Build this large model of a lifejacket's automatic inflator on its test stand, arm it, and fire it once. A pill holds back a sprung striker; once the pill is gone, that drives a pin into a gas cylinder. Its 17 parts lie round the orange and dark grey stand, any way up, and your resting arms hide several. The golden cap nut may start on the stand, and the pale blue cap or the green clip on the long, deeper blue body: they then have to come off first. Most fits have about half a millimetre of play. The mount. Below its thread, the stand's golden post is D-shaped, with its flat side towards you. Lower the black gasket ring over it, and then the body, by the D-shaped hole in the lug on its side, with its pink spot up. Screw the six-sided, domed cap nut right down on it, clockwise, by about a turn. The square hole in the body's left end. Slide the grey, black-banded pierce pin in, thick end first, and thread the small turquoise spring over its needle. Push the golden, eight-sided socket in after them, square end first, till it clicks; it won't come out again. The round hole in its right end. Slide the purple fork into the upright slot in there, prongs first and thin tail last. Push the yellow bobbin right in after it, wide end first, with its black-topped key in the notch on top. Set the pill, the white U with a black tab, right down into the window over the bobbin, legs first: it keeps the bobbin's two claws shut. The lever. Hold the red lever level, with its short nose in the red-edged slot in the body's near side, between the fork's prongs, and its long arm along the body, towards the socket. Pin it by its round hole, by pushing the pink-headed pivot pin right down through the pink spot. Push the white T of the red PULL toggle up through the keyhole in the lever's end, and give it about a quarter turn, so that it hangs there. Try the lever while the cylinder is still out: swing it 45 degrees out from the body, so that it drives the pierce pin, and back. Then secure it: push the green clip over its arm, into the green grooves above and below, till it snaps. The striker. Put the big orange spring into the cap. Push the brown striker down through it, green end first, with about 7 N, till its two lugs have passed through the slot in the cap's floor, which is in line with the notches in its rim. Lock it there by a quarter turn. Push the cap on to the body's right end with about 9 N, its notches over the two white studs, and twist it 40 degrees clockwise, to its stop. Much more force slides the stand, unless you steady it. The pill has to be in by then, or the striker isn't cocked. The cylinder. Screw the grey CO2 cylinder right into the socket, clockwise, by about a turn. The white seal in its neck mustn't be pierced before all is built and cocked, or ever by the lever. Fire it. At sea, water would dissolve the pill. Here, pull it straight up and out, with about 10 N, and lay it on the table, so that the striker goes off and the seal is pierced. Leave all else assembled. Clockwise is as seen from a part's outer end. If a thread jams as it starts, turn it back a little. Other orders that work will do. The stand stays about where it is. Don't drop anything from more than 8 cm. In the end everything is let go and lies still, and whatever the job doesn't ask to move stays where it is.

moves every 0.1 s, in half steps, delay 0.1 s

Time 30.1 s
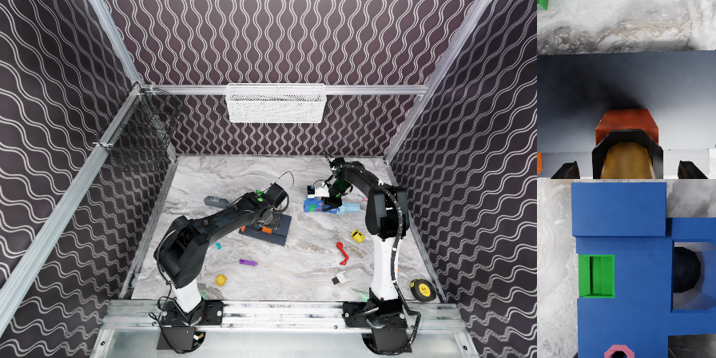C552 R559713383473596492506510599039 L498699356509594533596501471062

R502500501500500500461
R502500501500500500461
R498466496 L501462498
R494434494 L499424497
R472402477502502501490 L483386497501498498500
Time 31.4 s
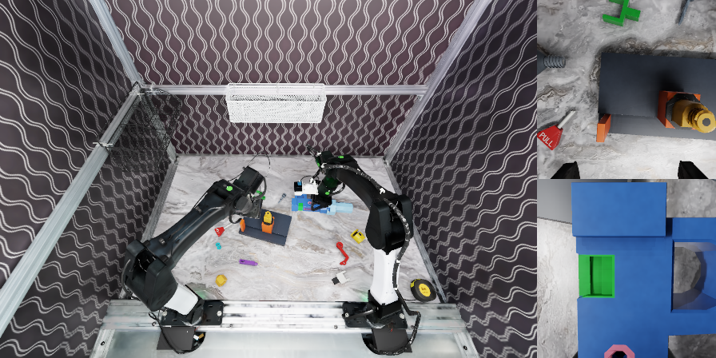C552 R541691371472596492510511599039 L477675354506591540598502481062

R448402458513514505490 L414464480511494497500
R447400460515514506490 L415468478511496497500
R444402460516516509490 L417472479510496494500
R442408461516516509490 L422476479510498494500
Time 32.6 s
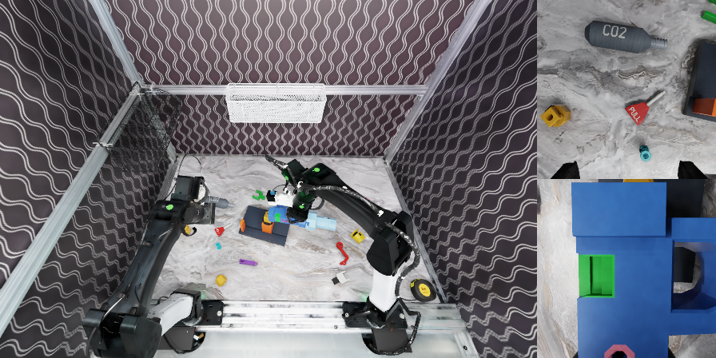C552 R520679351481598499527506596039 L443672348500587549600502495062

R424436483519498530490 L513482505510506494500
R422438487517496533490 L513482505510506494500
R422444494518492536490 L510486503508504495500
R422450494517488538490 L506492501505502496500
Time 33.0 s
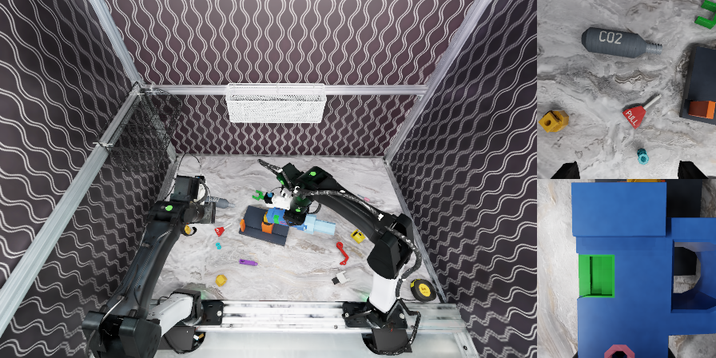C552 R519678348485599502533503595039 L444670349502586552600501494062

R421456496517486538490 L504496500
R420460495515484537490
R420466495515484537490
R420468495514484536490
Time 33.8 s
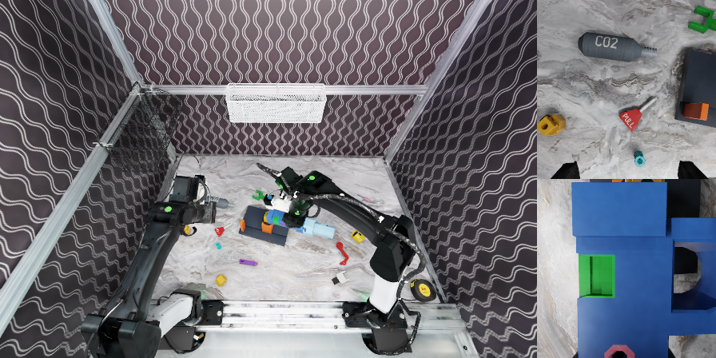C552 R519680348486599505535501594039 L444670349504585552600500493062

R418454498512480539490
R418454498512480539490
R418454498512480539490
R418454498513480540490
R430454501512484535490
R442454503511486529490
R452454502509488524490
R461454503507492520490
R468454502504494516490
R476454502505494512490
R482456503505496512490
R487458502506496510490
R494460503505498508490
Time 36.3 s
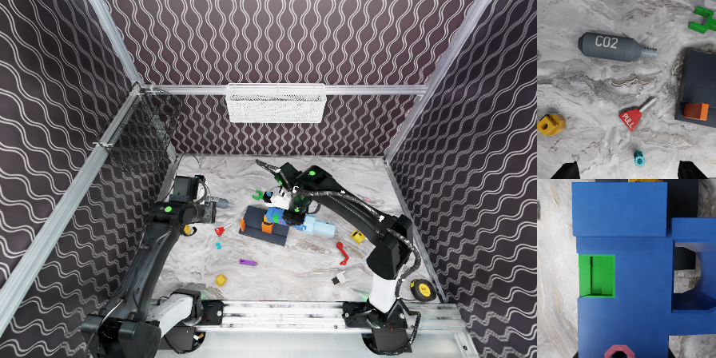C552 R518675348487599503535502594039 L444670349504585552600500493062

R502492501
R502494501
R502494501
R502494501
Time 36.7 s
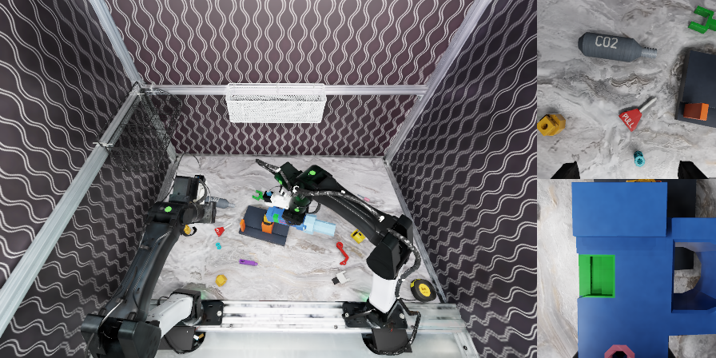C552 R518675348487599504535501594039 L444670349504585552600500493062

R500494500
R500494500
R500494500
R500496500
R501496498
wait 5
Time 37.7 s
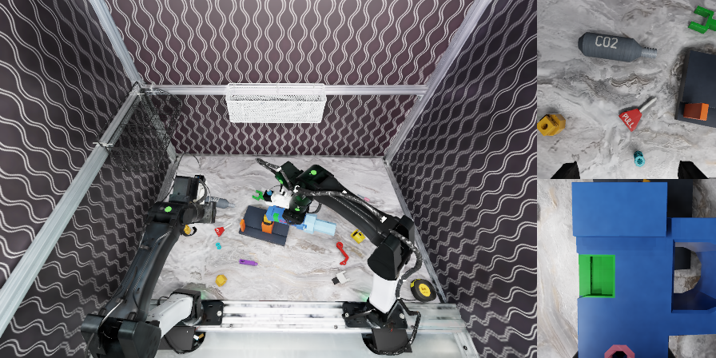C552 R519674348486599505535501594039 L444670349504585552600500493062

hold
R496506500501498503490
R490508497
R486512496501496505490
R483518497500496507490
R480522495500494507490
R479518497500494507490
R477518496501494510490
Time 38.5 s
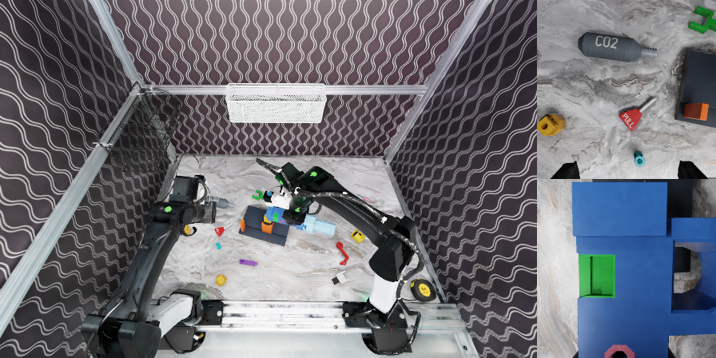C552 R518675348485599505534500594039 L444670349504585552600500493062

R474518496501494510490
R477516496499496509490
R474516496501496510490
R473520495500494512490
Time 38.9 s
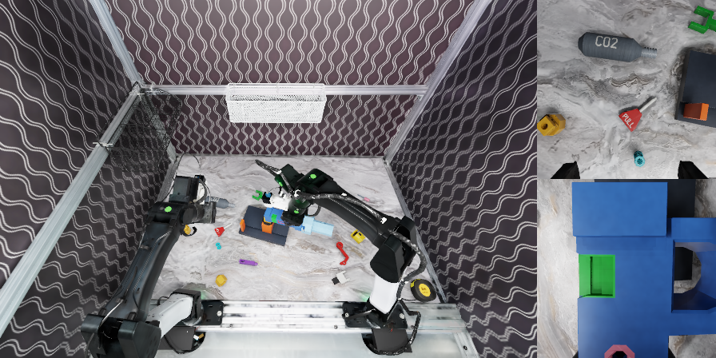C552 R516676348482598507533499595039 L444670349504585552600500493062

R478520494499496509490
R475522495499494509490
R474524494499494509490
R476524493498494508490
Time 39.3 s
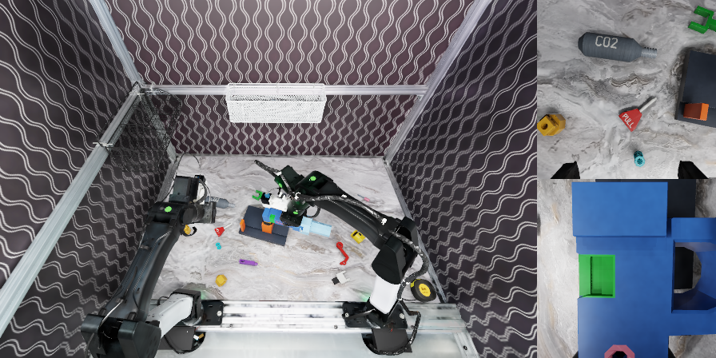C552 R515677348479597508532499595039 L444670349504585552600500493062

R476526493498494508490
R476528493498494508490
R479526492496494507490
R477530491496494507490
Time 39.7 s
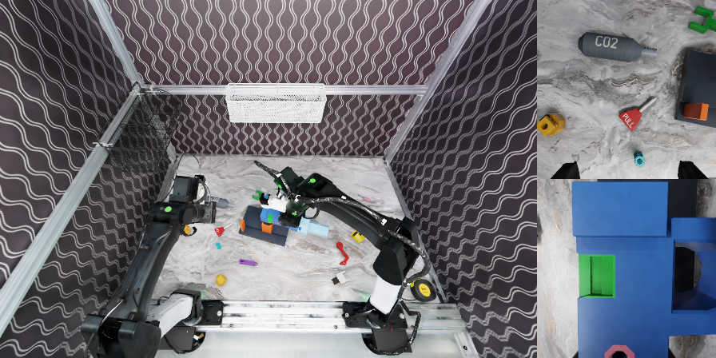C552 R513678348476597509530499595039 L444670349504585552600500493062

R476532490496494507490
R478532490497494505490
R478534490497494505490
R477536489495494504490
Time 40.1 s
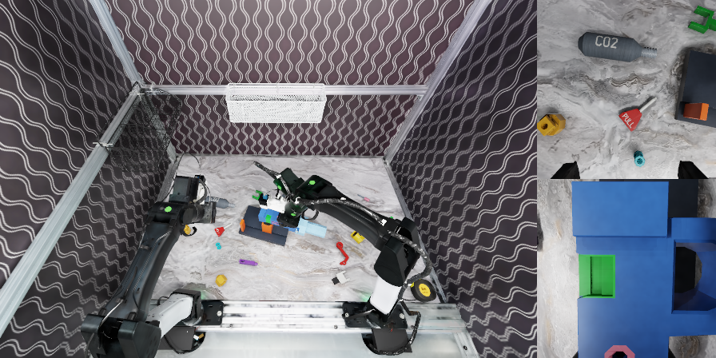C552 R511679348473596510529498596039 L444670349504585552600500493062

R479536488495494504490
R479538488494494506490
R476538490496494507490
R479534492494494506490
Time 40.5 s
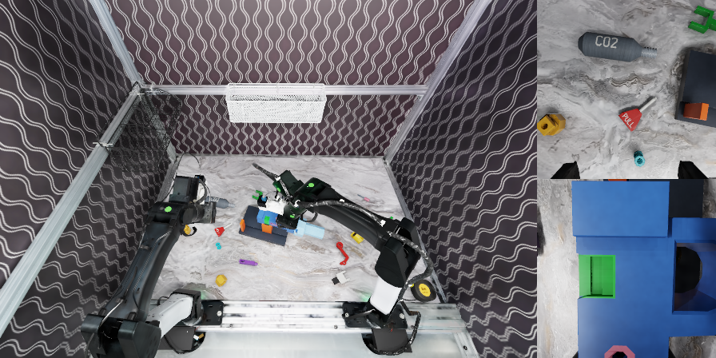C552 R510680348470595511528498596039 L444670349504585552600500493062

R482532492494496503490
R484532491495496501490
R487532490495496501490
R487530490495496501490
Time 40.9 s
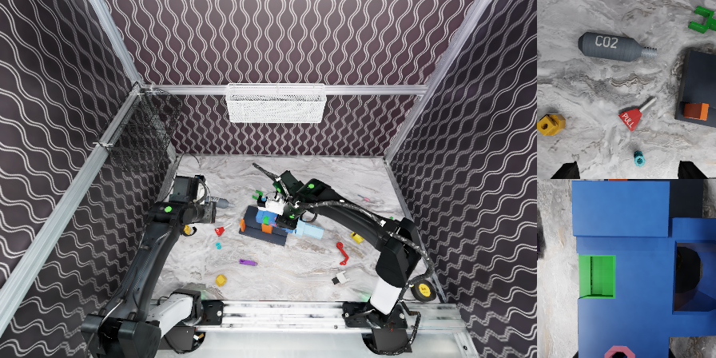C552 R509681348469595511527498596039 L444670349504585552600500493062

R487530490493496500490
R490530489494496499490
R500500500500500500490
R500500500
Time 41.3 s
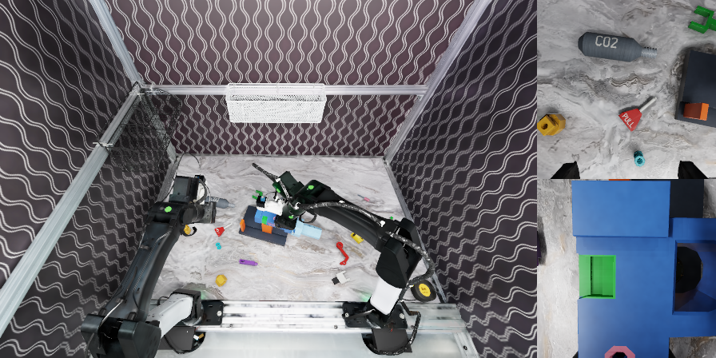C552 R508681348467594511526498596039 L444670349504585552600500493062

R502496504
R499492509
R499490509
R498490508500502500490
R498488508
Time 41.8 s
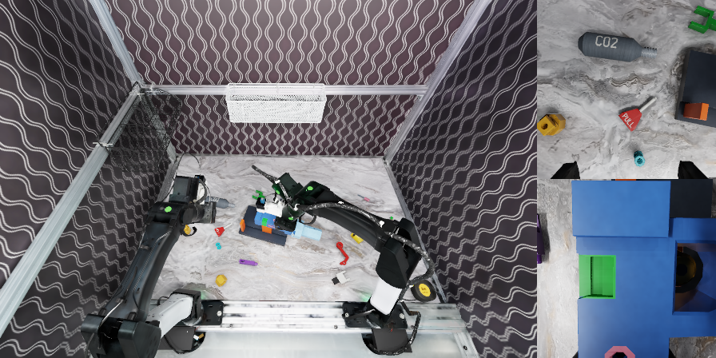C552 R508682347468594509526499597039 L444670349504585552600500493062

R495484509497502501490
R494480510
R494478510
R496480507
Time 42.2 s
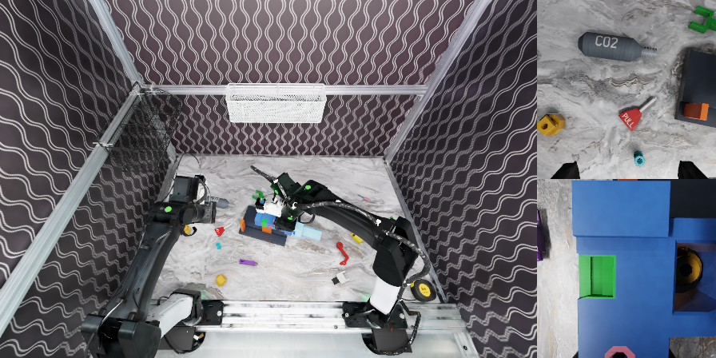C552 R508683347470595508526500597039 L444670349504585552600500493062

R498482508
R497480510
R495482509
R497488505
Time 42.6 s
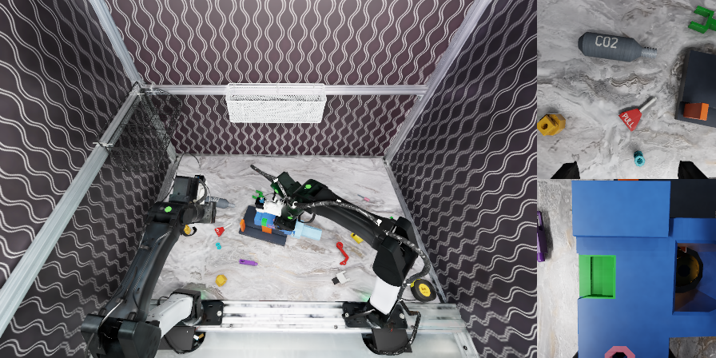C552 R507681347468595508526500597039 L444670349504585552600500493062

R499496502
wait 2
R502504504
R504510505501502498490
R505514508
R507520509502504497490
R508526510500504496490
R507528511500504496490
R508526510500504496490
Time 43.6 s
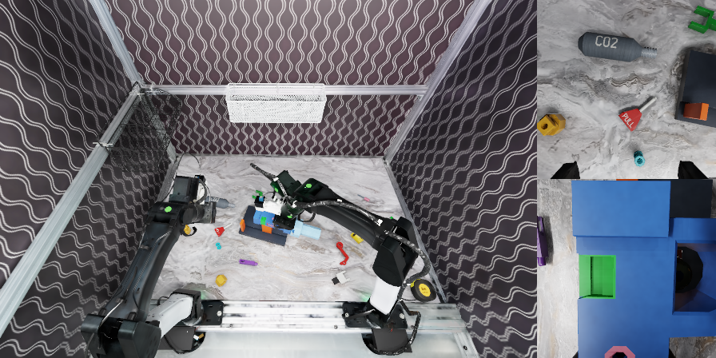C552 R507681347468594508526500597039 L444670349504585552600500493062

R508526510500504496490
R508522507502504497490
R508520507502504497490
R508520507502504497490
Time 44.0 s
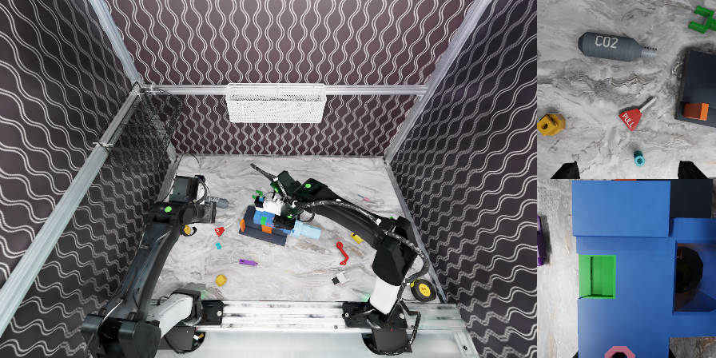C552 R507681348468594508526501597039 L444670349504585552600500493062

R509520508502504497490
R509518508502504497490
R507506509
R501498510
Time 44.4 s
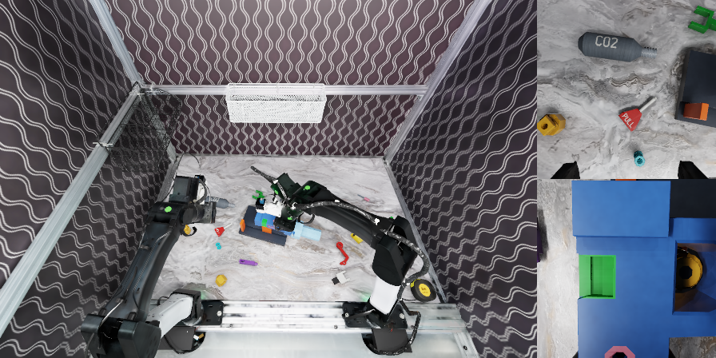C552 R508684347470595508526501596039 L444670349504585552600500493062

R501498510
R499498509
R500498507
R500498507
R500498507
R500498507
R500498507
R499498506
R499498506
R499498506
R499498506
R499498506
R499498506
R499498506
R499498506
R499498506
R499498506
R499498506
R499498506
R499498506
R499498506
R499498506
R498498508
R499498509
R499498509
R499498509
R499498509
R499498509
R499498509
R499498509
R499498509
R499498509
R496504507
R494508506
R493512508
R494516506
R494520506503498499490
R497524505
R497526505
